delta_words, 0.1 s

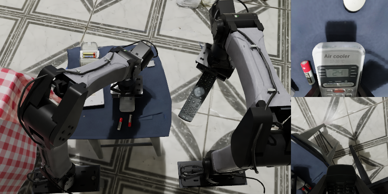R 193 677 337, 4 100 7, 85 0 -52, 42. L -75 809 321, -7 100 4, 100 7 2, 52. Camera 814, -1 93 36, 100 1 0

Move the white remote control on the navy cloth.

R right 0 tipaway 0 close 20 L left 1 down 2 away 5 tipaway 1 ccw 1 tipright 1 close 21
